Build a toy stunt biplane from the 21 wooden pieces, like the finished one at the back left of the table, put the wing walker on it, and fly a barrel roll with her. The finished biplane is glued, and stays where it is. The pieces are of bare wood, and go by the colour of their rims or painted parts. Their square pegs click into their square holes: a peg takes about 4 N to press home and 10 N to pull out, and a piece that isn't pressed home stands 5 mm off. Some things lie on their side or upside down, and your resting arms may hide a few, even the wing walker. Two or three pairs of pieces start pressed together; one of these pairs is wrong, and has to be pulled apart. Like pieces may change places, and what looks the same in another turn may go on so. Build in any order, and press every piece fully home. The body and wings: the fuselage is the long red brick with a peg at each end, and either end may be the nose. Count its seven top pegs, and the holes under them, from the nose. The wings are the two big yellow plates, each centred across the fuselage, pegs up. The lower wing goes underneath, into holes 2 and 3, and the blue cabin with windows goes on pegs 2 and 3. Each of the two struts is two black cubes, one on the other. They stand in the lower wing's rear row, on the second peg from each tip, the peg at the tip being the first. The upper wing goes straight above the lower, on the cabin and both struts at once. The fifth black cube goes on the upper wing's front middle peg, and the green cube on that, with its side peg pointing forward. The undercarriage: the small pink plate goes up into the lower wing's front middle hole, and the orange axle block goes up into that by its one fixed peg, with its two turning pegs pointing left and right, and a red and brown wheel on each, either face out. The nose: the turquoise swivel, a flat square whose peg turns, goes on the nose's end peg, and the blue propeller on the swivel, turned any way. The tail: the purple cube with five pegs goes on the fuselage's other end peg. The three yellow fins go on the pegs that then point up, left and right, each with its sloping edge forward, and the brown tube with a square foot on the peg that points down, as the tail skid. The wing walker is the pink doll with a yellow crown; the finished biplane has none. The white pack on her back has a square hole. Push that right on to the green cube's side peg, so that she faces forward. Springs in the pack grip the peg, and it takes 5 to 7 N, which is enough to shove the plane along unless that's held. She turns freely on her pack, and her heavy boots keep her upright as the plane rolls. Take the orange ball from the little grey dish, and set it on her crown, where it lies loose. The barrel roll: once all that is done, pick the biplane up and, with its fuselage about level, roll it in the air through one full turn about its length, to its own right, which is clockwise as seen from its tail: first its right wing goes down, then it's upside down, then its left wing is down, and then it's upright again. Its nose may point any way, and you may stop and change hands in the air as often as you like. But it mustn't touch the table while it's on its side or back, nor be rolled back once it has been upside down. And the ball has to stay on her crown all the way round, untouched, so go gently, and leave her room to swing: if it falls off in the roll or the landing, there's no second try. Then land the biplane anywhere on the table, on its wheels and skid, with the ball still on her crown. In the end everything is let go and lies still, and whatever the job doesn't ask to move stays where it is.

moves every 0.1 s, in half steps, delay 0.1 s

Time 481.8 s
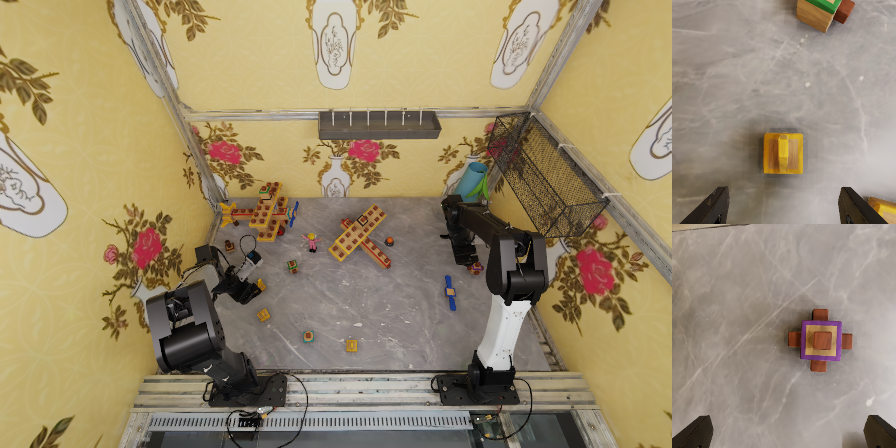C550 R610703388545589506496508400086 L428708364533587538576499435065

R534512468483508488500
R534516468484506490500
R534522468483506491500
R532526467483506491500
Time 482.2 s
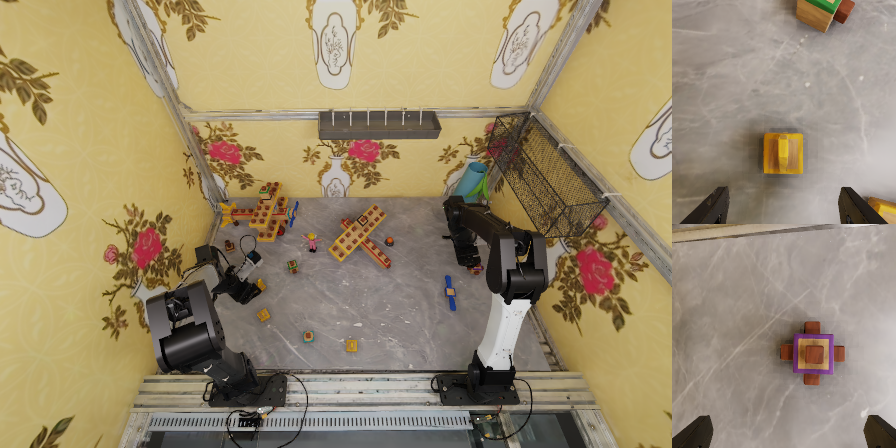C550 R612704387546589504494508400086 L428708364533587538576499435065

R532526470483504491500
R529526469483504491500
R526520472483504491500
R523516471484504492500
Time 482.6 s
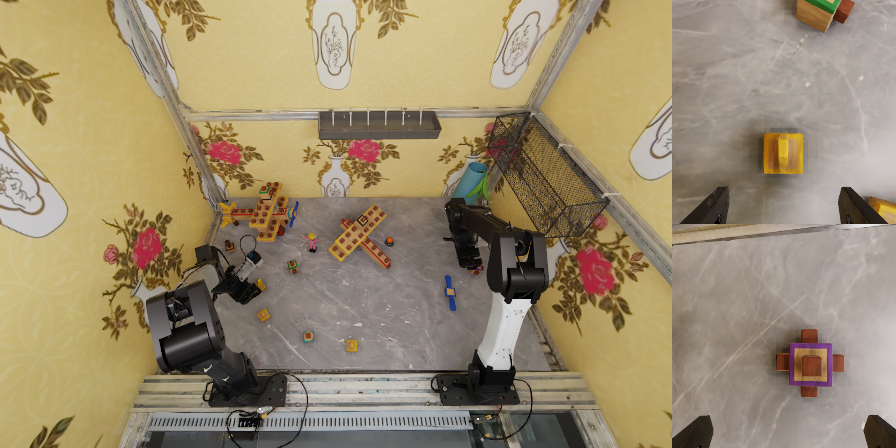C550 R614706387547588503493507400086 L428708364533587538576499435065

R520512471484504492500
R520512471484504492500
R520512471484504492500
R520512471484504492500
R516510472485502494500
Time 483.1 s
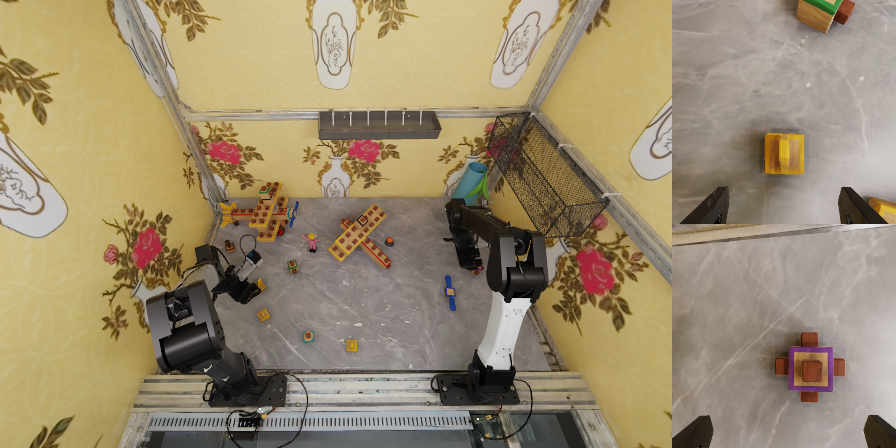C550 R614707386547588502493506400086 L428708364533586538576500435065

R513504477488502494500
R506500485492500496500
R501500492
hold
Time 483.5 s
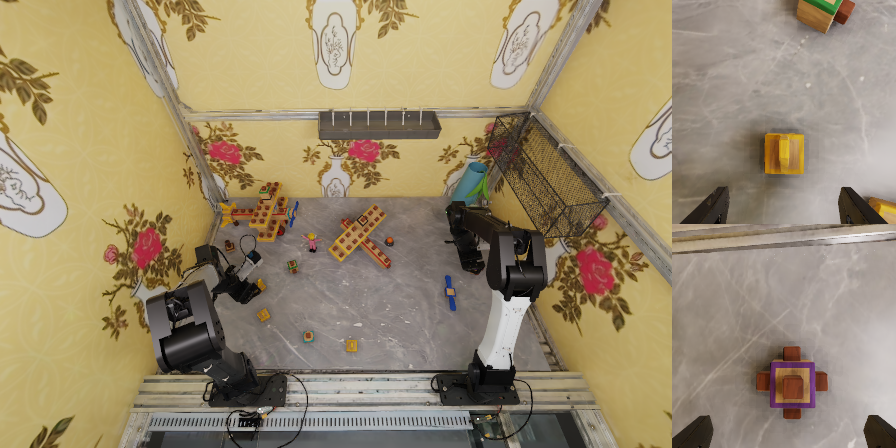C550 R616708383550587496492500400086 L428708364533586538576500435065

hold
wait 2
R504512499 L504512502
R509526495 L508524504497500500500
R516538498 L512538509
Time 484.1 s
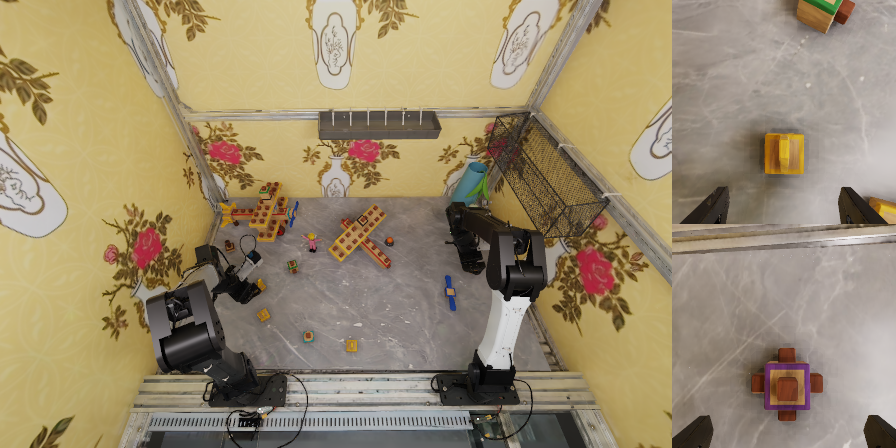C550 R617708382550586495492499400086 L428708365533586538576500435065

R521540504 L516546510
R517528512 L512538506
R516522513507500499500 L509536505
R512520516507500499500 L508534504
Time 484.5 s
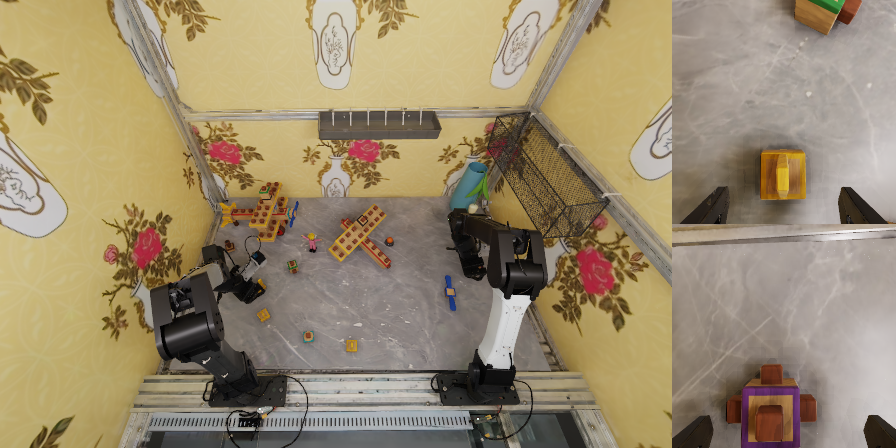C550 R619714381550586493492497400086 L430713367534586537575499434065

R514520514506500501500 L508536504
R513518510 L507532499
R512516509 L506528498
R510514510506498501500 L507528499
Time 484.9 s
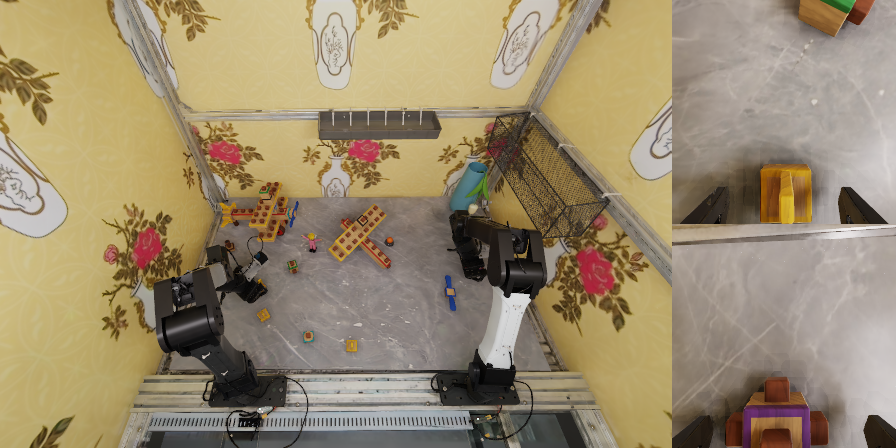C550 R621717381550586493492497400086 L431716369534586538575500434065

R504508515507498499500 L503522498498496501500
R501500517508500501500 L499516496
R500498516508500501486 L497510492498496501486
R498498514507500499486 L500510490497496500486
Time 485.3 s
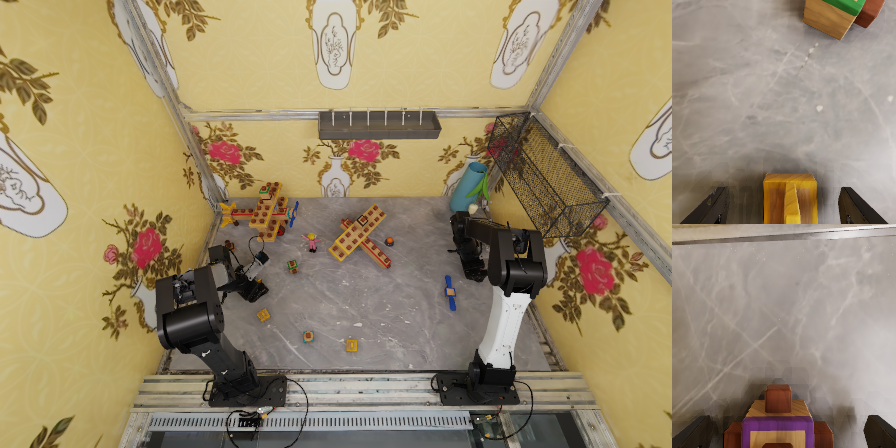C550 R622718381550586494492498400083 L431717370533586538575500434061

R498498514507500499460 L500512490497496500460
R499498511506500501460 L500512490497496500460
R499498511506500501460 L500512490497496500465
R499498511506500501460 L501512489496498501471
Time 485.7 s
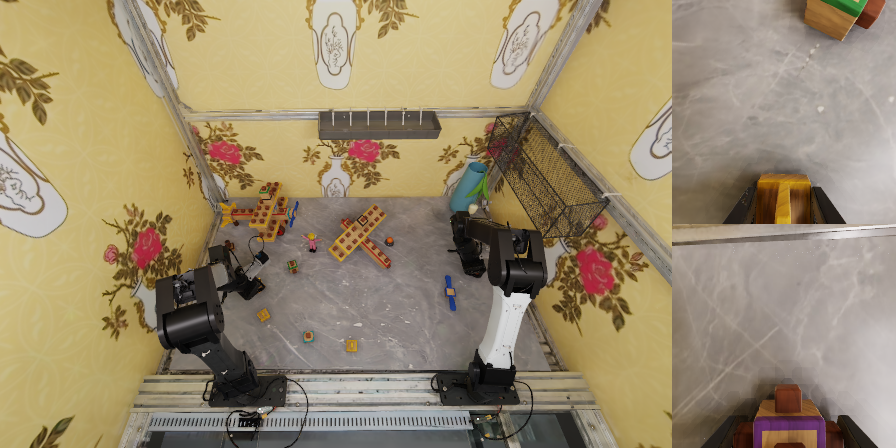C550 R622718381550586494492498400053 L431717370533586539575501434030

R499498511506500501460 L501512489496498501471
R499498511506500501460 L501512489496498501471
R499498508 L499510488
R498498507 L499510488
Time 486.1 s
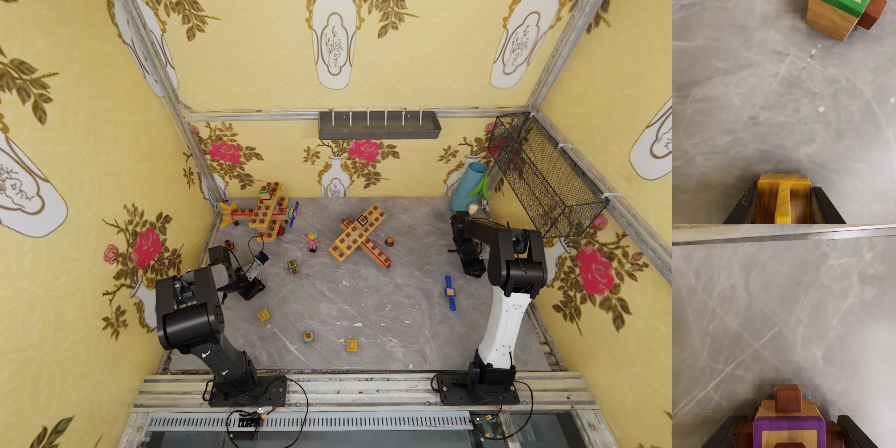C550 R622718381550586494492498400053 L431717370533586540576501435030

R499498506 L500510490
R499498506 L501510489
R498498504 L501510489
R498498504 L500510490
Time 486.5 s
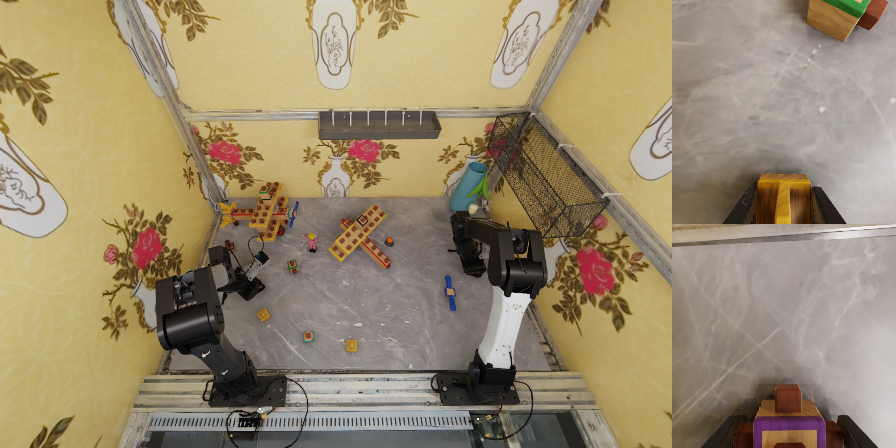C550 R622718382550586495492499400053 L431717370533586540576501435030

R498498504 L499510488
R500498503 L499510488
R498498504 L500510490
R498498504 L501510489
R498498504 L501510489
L500510490
L500510490
L500510490
R500500503 L499484496497500500490
L500458503500500500490
L516438518506504508490
L535418531510508515490
L533424538513508513490
L537424547518508516490
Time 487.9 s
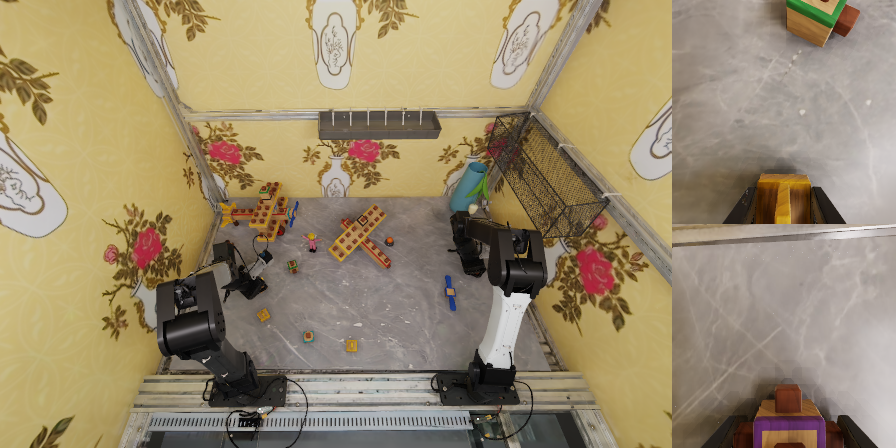C550 R622718382550586495492499400053 L435713369531588536573502432030

L544432547519506518490
L558426551523508523490
L543430548522506515490
L537424550527502515490
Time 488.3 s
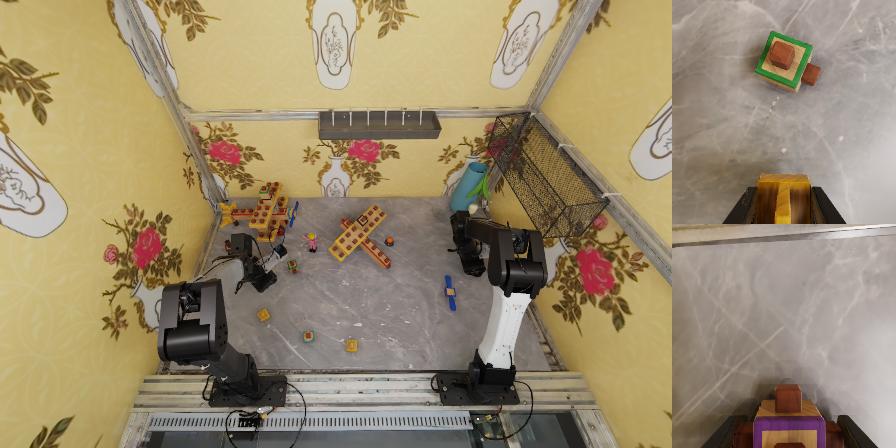C550 R622718382550587496492500400053 L444708373525589538567512427030

L540420547528500513490
L560410550532502515490
L548416548530502509490
R500486497 L546414548532498508490
